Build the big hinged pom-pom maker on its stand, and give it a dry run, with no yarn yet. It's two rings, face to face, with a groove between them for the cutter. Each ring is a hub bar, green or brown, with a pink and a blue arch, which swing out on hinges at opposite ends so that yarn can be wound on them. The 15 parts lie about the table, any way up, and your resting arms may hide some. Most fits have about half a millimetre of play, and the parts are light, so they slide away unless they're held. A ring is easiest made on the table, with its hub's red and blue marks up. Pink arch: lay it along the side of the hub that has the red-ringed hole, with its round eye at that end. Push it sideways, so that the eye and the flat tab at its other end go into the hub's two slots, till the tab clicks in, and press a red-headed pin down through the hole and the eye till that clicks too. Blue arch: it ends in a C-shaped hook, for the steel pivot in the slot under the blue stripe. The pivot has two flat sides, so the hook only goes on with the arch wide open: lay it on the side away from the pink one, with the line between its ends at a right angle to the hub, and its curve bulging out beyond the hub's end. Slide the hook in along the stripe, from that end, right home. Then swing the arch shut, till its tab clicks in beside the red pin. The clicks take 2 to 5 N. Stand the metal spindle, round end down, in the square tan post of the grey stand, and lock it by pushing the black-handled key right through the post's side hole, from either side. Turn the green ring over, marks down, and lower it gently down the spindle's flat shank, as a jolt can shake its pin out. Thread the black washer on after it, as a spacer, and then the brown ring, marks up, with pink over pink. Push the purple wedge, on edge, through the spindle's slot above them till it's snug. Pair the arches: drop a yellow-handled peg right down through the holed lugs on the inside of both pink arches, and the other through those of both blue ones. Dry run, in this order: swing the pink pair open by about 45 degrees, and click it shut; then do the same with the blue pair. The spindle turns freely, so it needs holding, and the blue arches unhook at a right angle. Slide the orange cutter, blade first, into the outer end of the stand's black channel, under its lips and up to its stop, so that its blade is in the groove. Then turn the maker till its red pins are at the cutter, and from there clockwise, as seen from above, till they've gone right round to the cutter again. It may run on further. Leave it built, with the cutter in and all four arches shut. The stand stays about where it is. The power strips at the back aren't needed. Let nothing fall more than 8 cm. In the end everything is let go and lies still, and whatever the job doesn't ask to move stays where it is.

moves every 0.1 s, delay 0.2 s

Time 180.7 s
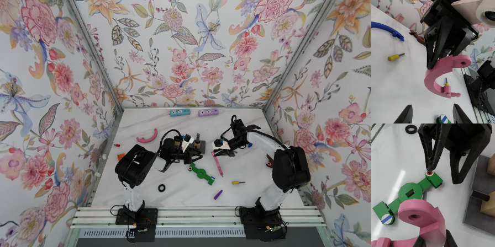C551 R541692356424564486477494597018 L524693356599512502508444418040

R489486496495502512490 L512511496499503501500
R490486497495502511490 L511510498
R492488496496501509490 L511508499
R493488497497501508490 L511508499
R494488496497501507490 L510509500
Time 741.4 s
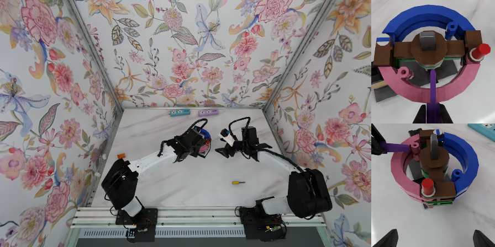C551 R549691370429558540549500587077 L514689367527578556590499457012

L499496504
L499496503
L499496503
L500496503
L500496502
L500496502
L500496502
L500496502
L500496502
L500496502
L500496502
L500497502
L500498501
hold
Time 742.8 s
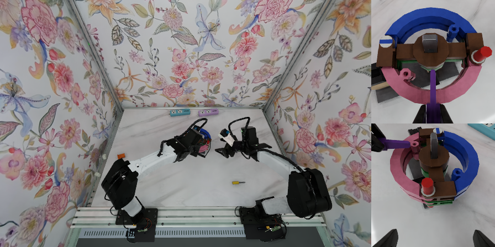C551 R549691370429558540549500587077 L513688368527578557591499458012

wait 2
L501501502
L502503504
L503507508
L504510510
L504511508
L505510506
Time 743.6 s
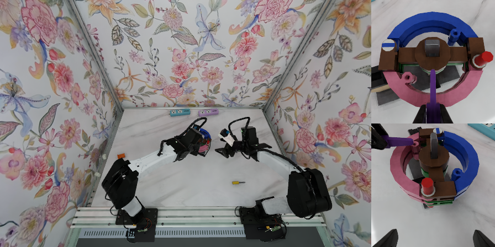C551 R549691370429558540549500587077 L513688369527577558591499459012

L505508506
L505508506
L504508505
L505508505
L505509505
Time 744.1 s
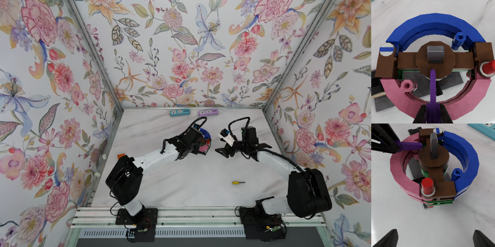C551 R549691370429558540549500587077 L514691372526577558592499460012

L505508504
L504507502
L504505500
L504504499
L504504499499503500490
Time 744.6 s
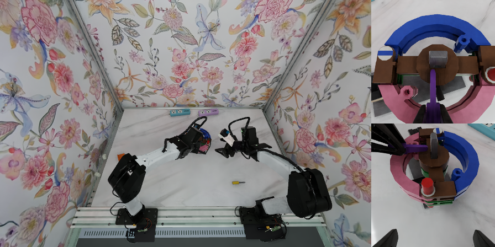C551 R549691370429558540549500587077 L514692374526577559592499461012

L503505498498503500490
L503505498
L502505498
L502505498
L502504498
L502504499
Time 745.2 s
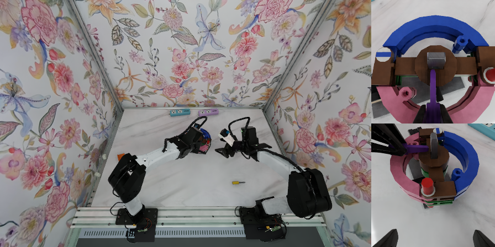C551 R549691370429558540549500587077 L515692374527577558591499460012

L502505498
L502505498
L501505498
L502504498
L502505498
L502505498
L502505498
L502505498
L502504498
L501504498
L501502499
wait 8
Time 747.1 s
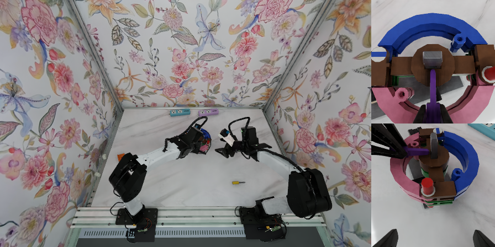C551 R549691370429558540549500587077 L516693374527577557591499458012

L499501501
L500501501
L500501502
L501501502
L501501502
L501501502
L501501502
L500501502
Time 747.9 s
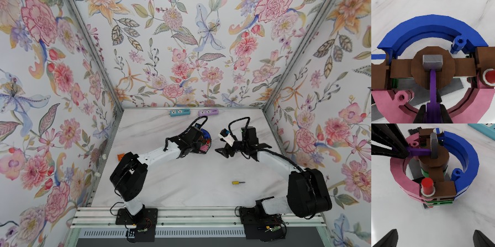C551 R549691370429558540549500587077 L516693375527577557591499458012

L500501502
L500500502
L501500502
hold
hold
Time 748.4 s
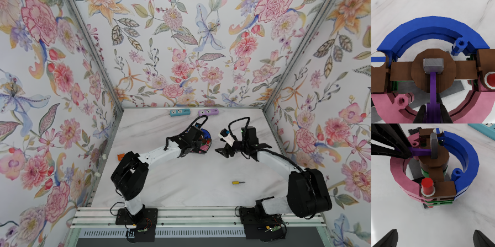C551 R549691370429558540549500587077 L516693376527578557591499458012

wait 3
L500501501
L501501502
L502501503
L502500504
L502500504
L502500504
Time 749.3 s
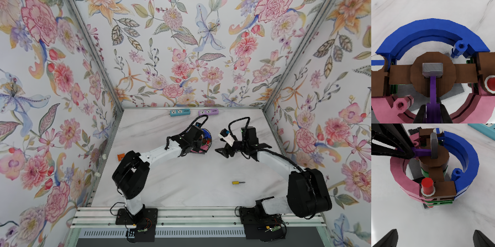C551 R549691370429558540549500587077 L517693377527578557591499458012

L501501503
L501501503
L501501503
L501501503
L501501502
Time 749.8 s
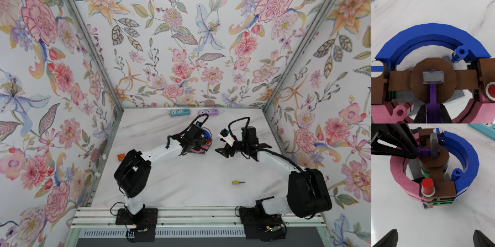C551 R549691370429558540549500587077 L518693379527577557591499458012

hold
hold
hold
hold
L500501499500500501540
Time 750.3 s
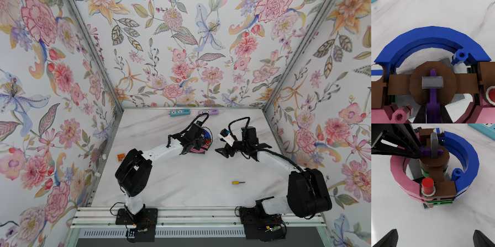C551 R549691370429558540549500587077 L518693380528577557591498458012

L500501499500500501540
L500501499500500501529
hold
hold
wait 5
L499494501
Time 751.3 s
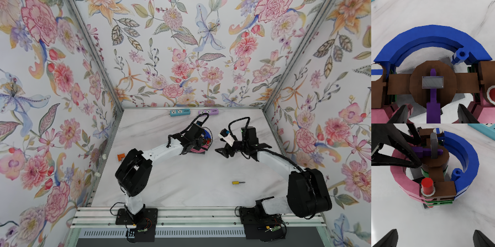C551 R549691370429558540549500587077 L518694379527578557591499458051

L499488501
L499475500
L498466499
R494497502499500497500 L487469495502504498500
R488494504499500494500 L476476492504507497500
R477489509497499488500 L462488488505512495500
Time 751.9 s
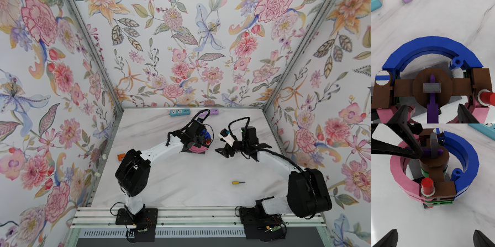C551 R549691370429558540549500587077 L519688380527577557591499458051

R472488512496500483500 L458494488508515493500
R479493510495502484500 L471495491508515492500
R482498507493504482500 L478494491510518491500
R483501506491504479500 L480493491511520489500
R485501507492504480500 L480494491510518490500
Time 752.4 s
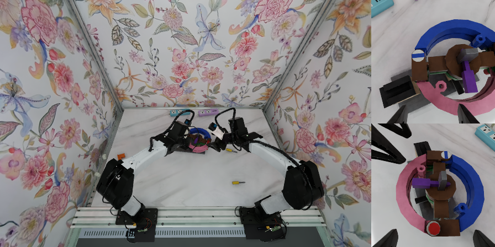C551 R535683374435566537544493590077 L502687377534575557587499450051

R481498506493503479500 L477492491511519490500
R484499505492504477500 L479491489513522489500
R487500505493504479500 L481493488511520490500
R492506502493503482500 L482493487511520490500
R501513498493504483500 L488491487511520491500
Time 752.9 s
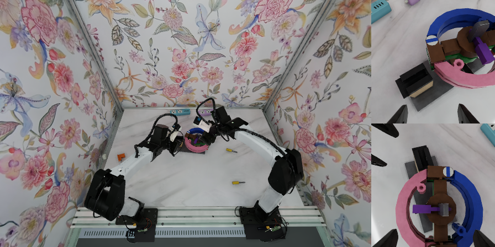C551 R524678379448579533541489590077 L491689376547568556578497438051

R502514499493504485500 L487493485511519491500
R502512499495503488500 L491493486510516492500
R504515498496502491500 L496492486509515493500
R507517498497502494500 L500492487508514494500
R506518499498502495500 L499492488507512494500
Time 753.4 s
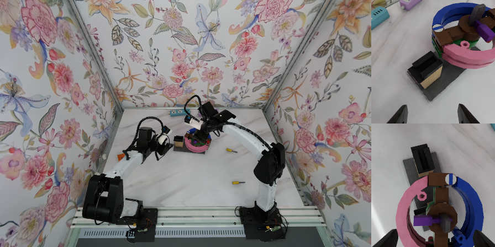C551 R517678381462588529540487591077 L479690374560560553568497426051

R505519500498502496500 L499494488505510494500
R504520500499502496500 L500496488504508495500
R503520501499502497500 L502497489503507495500
R503520501 L504498489502506496500
R502518501 L504497490502505496500
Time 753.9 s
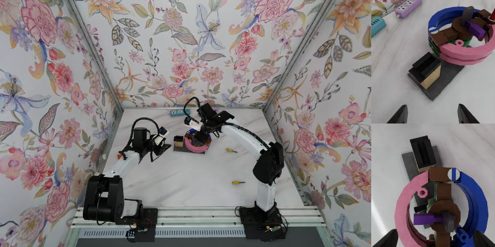C551 R518681380465589528540487591077 L477689373566555551562499421051

R502514502 L504498491501504496500
R502511502 L504498491501504496500
R502510501 L503498491501503496500
R503510501 L503498491501503496500
R503510500 L503498491501503497500
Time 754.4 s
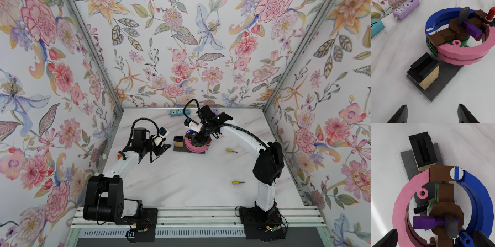C551 R518684380466589528540487591077 L477689373568554550560499420051

R504510500 L503498492501503496500
R504510500 L503498492501503496500
R504510500 L503497492501503496500
R504510500 L503497492501503496500
R504510500 L503498492501503496500
R503509500 L503498492501503497500
R502505500 L503498492501503497500
R501503501 L503498492501503496500
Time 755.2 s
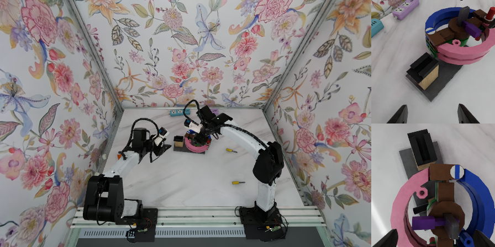C551 R519685380467590528541487590077 L477689372568554550560499420051

R500502501 L503498492501503496500
R500502500 L503498492501503496500
R500502500 L503498492501503496500
R500502500 L503498492501503496500
R500502500 L502497493501502497500
R500502500 L502495496501502498500
